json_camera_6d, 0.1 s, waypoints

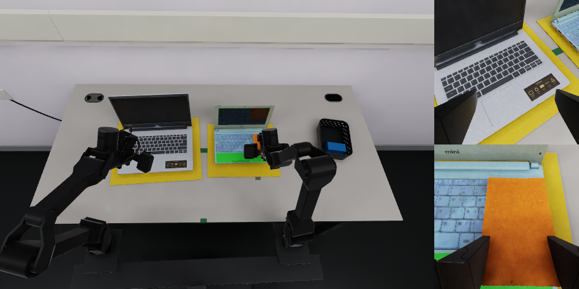R 204 19 1102, -3 -15 99, 100 -2 2, 56. L -285 21 912, 30 -18 94, 90 39 -21, 79. Camera 1000, 2 -50 -86
{"right": {"position": [0.204, 0.019, 1.102], "rotation": [-0.015, -0.989, -0.150, 1.000, -0.019, 0.023], "gripper": 0.056}, "left": {"position": [-0.285, 0.021, 0.912], "rotation": [0.326, -0.902, -0.283, 0.896, 0.391, -0.212], "gripper": 0.079}}

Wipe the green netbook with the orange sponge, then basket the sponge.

{"right": {"position": [0.161, 0.022, 1.105], "rotation": [-0.013, -0.988, -0.155, 0.999, -0.018, 0.030], "gripper": 0.040}, "left": {"position": [-0.285, 0.021, 0.912], "rotation": [0.326, -0.902, -0.282, 0.896, 0.390, -0.212], "gripper": 0.080}}
